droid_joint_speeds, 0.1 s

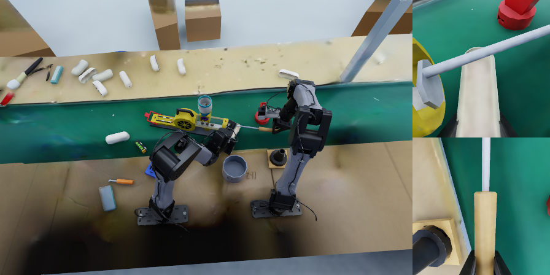R joints -15 114 90 -79 -13 -91, 324 -273 73, -16 29 -94, 94 -24 -23, 18. L joints -46 109 42 30 -8 -7, 331 -76 14, 65 -48 -60, -59 -80 0, 35. Camera -193 49 982, 48 -1 -88, -6 -100 -2

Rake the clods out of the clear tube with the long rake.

[0.02, 0.02, 0.02, -0.01, -0.07, 0.01, 1.00, 0.00, 0.00, 0.00, 0.00, 0.00, 0.00, 1.00]
